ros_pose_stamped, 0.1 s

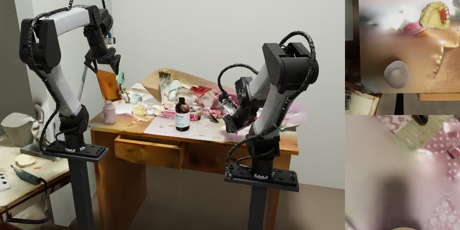R 248 -198 35, 59 32 -74, 66 -72 22, 28. L 242 292 223, 41 -1 -91, -1 -100 0, 84. Camera -869 -266 549, 89 24 -39, 26 -97 0
right_pose: {position: {x: 0.2478, y: -0.1984, z: 0.0355}, orientation: {x: -0.853, y: -0.376, z: -0.361, w: 0.031}}
right_gripper: {position: 0.0283}
left_pose: {position: {x: 0.2419, y: 0.2924, z: 0.2229}, orientation: {x: 0.978, y: -0.004, z: 0.209, w: 0.003}}
left_gripper: {position: 0.0840}

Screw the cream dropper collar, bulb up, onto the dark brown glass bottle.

right_pose: {position: {x: 0.2469, y: -0.1920, z: 0.0462}, orientation: {x: -0.819, y: -0.467, z: -0.332, w: -0.017}}
right_gripper: {position: 0.0000}
left_pose: {position: {x: 0.2421, y: 0.2924, z: 0.2229}, orientation: {x: 0.978, y: -0.004, z: 0.210, w: 0.003}}
left_gripper: {position: 0.0845}
